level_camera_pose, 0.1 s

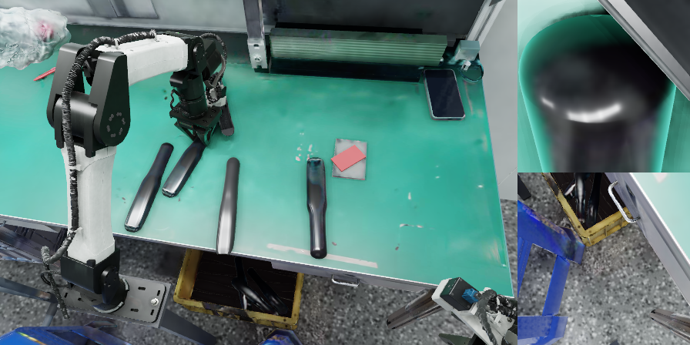R 235 608 74, -42 82 38, 65 -1 76, 36. L -206 703 516, -7 99 -15, 90 0 -44, 33. Camera 717, -8 86 51, 100 9 0
R559652269458582538565499576036 L449676379493599485590500456033

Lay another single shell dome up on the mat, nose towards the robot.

R559652269458582538566499576036 L449675379493599486590500456000
